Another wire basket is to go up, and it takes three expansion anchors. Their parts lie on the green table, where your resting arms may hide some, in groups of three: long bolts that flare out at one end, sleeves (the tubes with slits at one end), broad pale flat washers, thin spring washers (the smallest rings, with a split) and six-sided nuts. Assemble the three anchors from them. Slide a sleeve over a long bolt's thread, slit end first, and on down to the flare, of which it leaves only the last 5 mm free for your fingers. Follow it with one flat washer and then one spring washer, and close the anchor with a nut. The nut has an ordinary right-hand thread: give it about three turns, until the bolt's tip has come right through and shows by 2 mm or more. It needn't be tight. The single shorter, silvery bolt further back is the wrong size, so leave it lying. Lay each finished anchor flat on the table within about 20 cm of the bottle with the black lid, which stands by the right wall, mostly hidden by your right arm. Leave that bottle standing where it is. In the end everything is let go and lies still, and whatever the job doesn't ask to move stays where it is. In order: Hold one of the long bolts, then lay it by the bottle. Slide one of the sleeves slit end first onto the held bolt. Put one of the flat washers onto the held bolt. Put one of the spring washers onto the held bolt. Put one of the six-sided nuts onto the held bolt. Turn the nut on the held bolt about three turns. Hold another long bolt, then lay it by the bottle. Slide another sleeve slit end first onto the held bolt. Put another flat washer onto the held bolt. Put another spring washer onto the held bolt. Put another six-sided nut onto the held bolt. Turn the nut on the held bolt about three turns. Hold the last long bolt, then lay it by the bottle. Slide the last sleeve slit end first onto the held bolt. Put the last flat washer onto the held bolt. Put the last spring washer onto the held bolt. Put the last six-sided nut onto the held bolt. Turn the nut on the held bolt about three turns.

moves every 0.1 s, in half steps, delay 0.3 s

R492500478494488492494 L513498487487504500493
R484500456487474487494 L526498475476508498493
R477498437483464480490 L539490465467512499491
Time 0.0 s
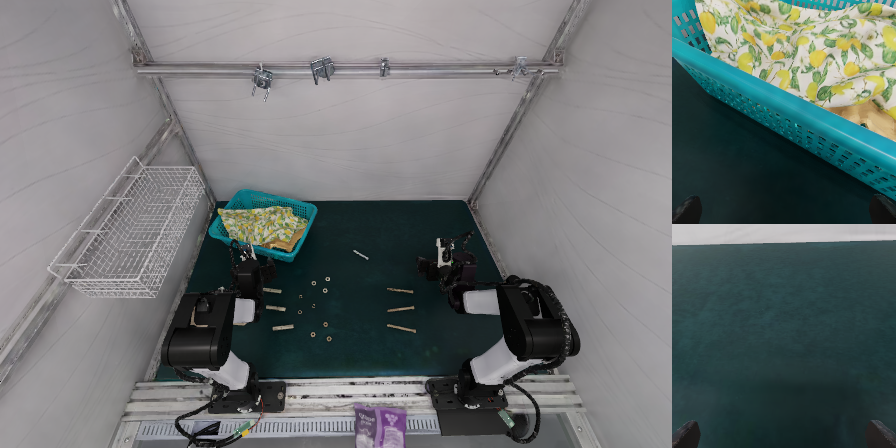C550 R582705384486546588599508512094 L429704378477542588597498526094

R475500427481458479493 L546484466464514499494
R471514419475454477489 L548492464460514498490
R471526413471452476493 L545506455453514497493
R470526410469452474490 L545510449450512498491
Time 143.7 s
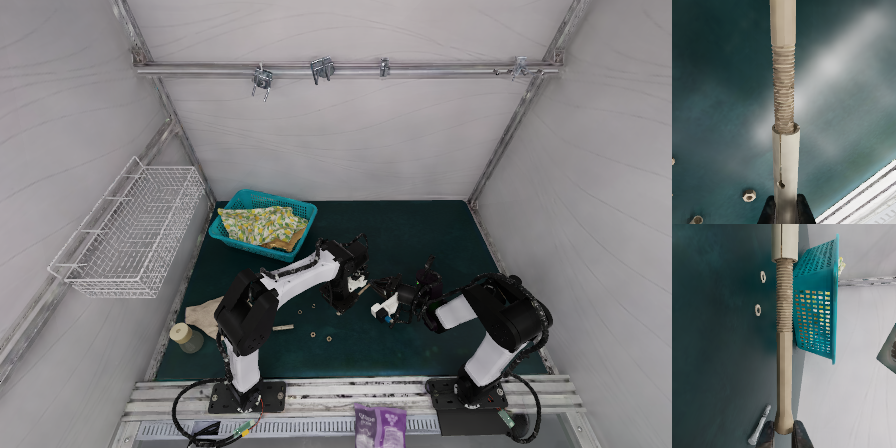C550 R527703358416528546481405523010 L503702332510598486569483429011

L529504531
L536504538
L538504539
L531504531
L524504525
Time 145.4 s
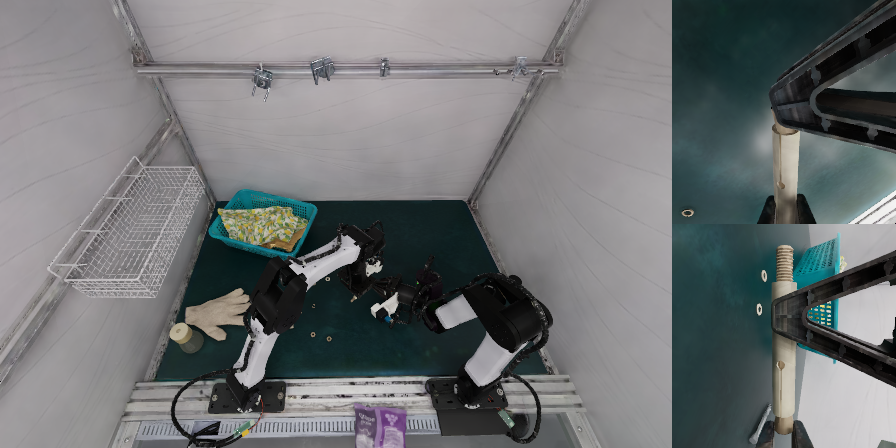C550 R527703358416528546481405523010 L517703346510598486569483429011

L498504499
L498504499
L498504499
L498504499
L498504499
L498504499
L498504499
L498504499
L498504499
L497504500
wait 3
L498502499500500500516
L498502499500500500516
L498502499500500500513
R501506498
R503508500 L497494500
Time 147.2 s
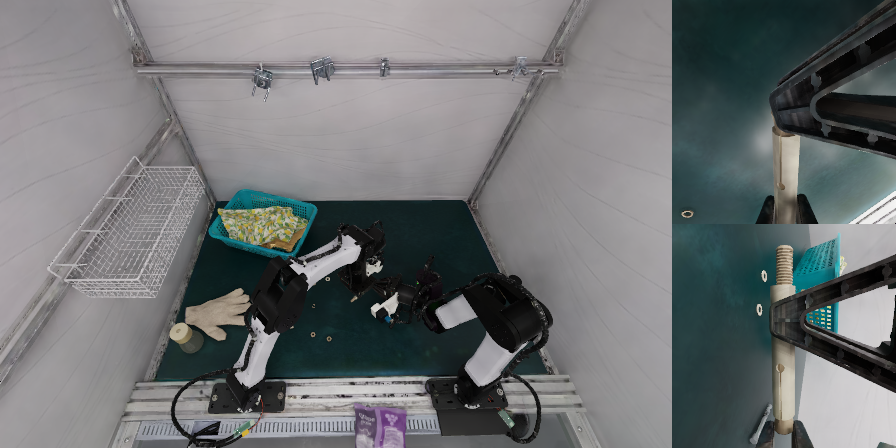C550 R527702358415526546482404522010 L517704346509598485569483429024

R503510500 L499494502
R503510500 L497476503
R503510500 L496458507
R503508500 L497442510
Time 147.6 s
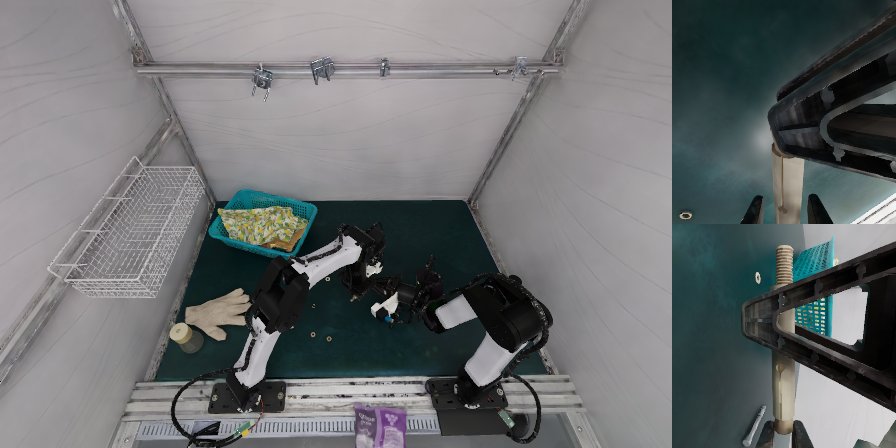C550 R527701358415526546482404522010 L516704345509598484569483430025

R503508500 L499430514
R503508500 L497428513
R502506501 L490434510
R504500501489502504491 L467456527503500503500
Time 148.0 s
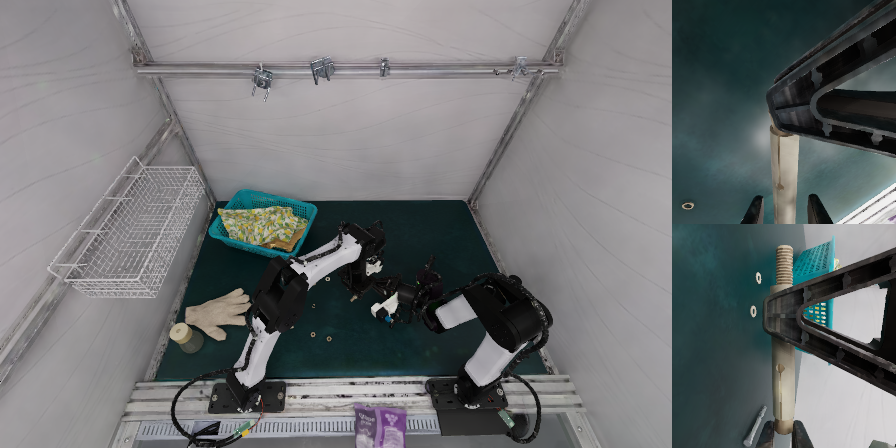C550 R527702358415527545482404523010 L517698346510598485569483429025

R506496502480500509491 L445478548503498505500
R509492502474500512491 L431494562506498508500
R507486504469498516491 L435516566509498508500
R505488497465496518491 L443536562512502507500
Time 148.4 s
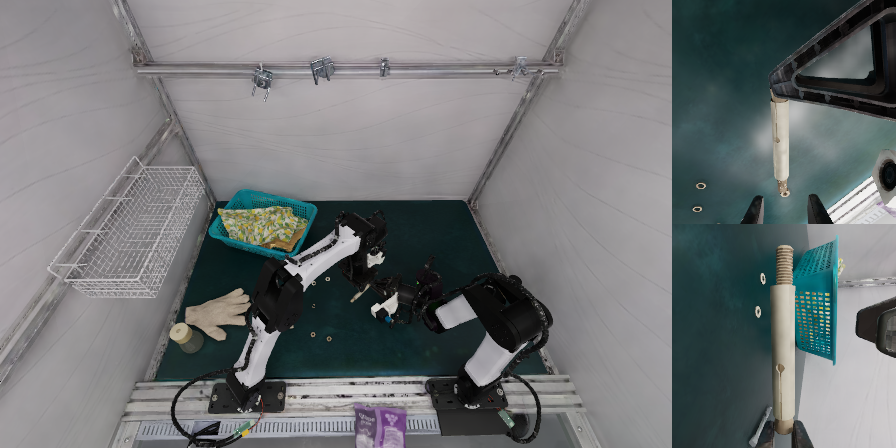C550 R528703358415528545483405528010 L513692349509599486570483430025

R504492495465496518491 L453552554512502507500
R504496493462494518491 L455562554512502507500
R502498491462494518491 L459564562515502504500
R502496491463494519491 L462562565516502503500
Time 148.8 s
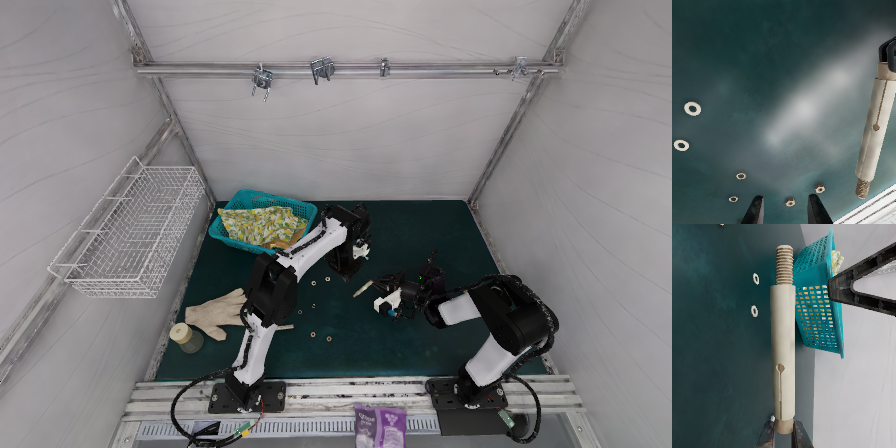C550 R529701359414528542489409539010 L504697356505599488572488431025

R502498491462494518491 L461568566517502504500
R502502491462494518491 L463568563517502504500
R501504493464494515491 L466562560515502504500
R500508490469494513491 L472548552513502503500
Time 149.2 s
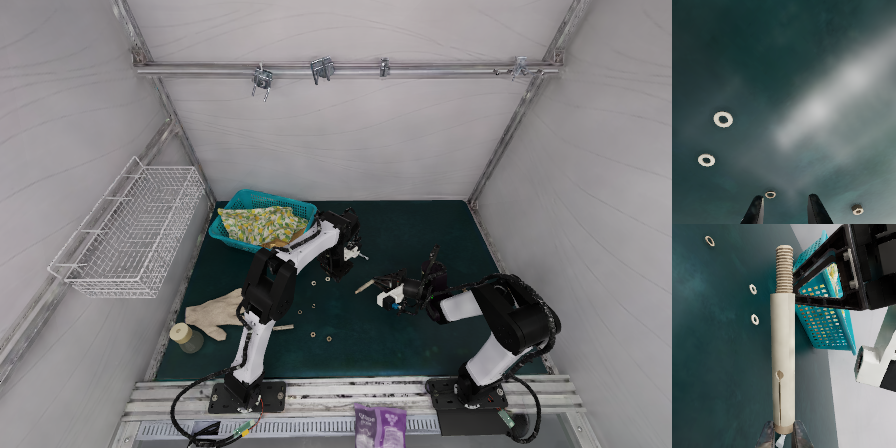C550 R530700359411527537497416554010 L497708363502600492572493431025

R502516491462494515491 L484530541512502502500
R505522491453494519491 L491516526510502500500
R505524494448494522491 L498506519507502501500
R505522491446494525491 L496504515
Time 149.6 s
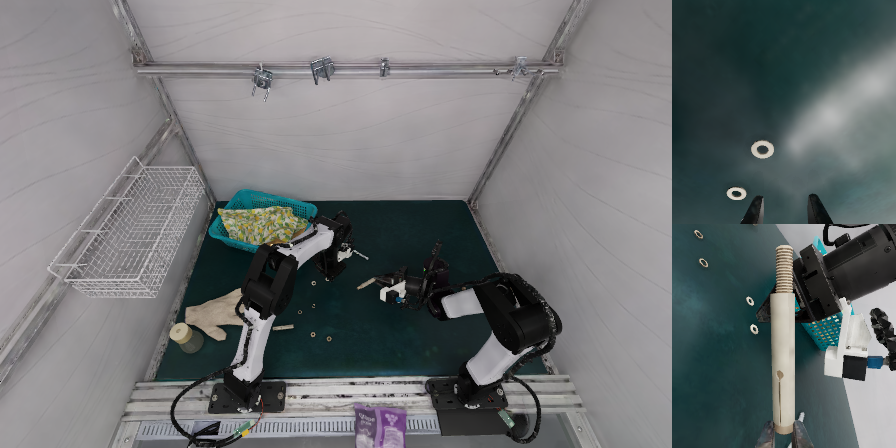C550 R530699359409525533501422563010 L493714368500600496573497431025

R502518491447492526491 L497502513
R502514491447492526491 L497502513
R501512493449492528491 L497502510
R502512491449492528491 L498502509
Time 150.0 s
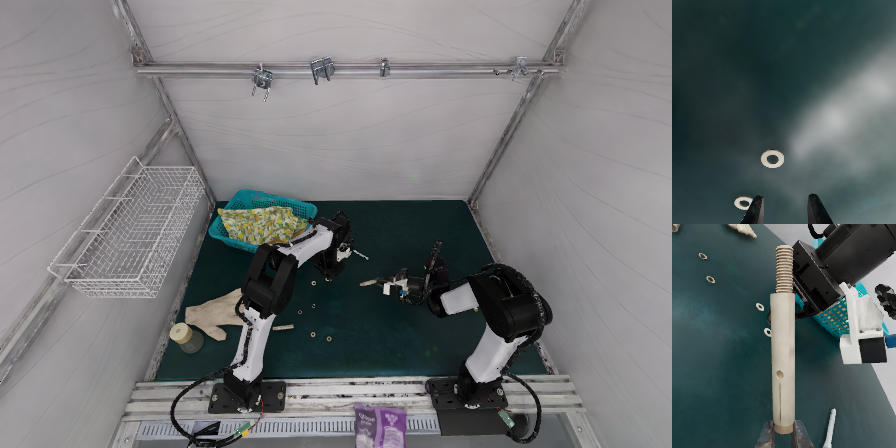C550 R532704359406523526509444582010 L493715369500600498572498431025

R500510490462492521491 L498502506
R500508490462492521491 L497502503
R502508491461492522491
R504510493468494517491
